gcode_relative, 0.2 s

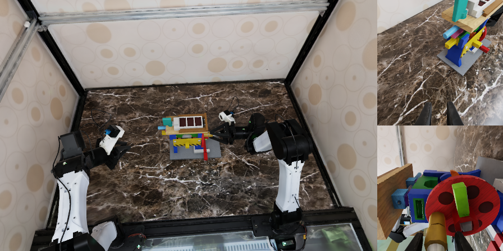R 360 -90 110, 1 100 -1, 4 -1 -100, 34. L 278 253 201, 57 -63 -53, -74 -67 0, 19. Camera -113 46 927, 54 -4 -84, -7 -100 0

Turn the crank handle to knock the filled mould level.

T1 G91 G1 X-0.2 Y0.0 Z-0.4 A0.0 B0.0 C0.0 S35.3
